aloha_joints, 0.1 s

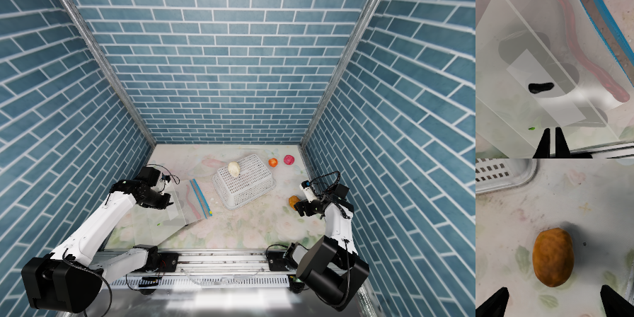R joints -39 68 43 -47 -24 -53, 231 -400 97, 47 15 -87, 31 -95 0, 89. L joints -4 69 55 -66 3 3, 220 278 127, 18 -6 -98, -14 -99 3, 7. Camera -57 -61 801, 64 -1 -77, -1 -100 1
[-0.073, 1.200, 0.960, -1.146, 0.046, 0.054, 0.07, -0.676, 1.192, 0.759, -0.825, -0.422, -0.923, 0.96]

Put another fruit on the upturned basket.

[-0.073, 1.200, 0.960, -1.146, 0.046, 0.054, 0.06, -0.643, 1.201, 0.716, -0.750, -0.408, -0.860, 0.96]
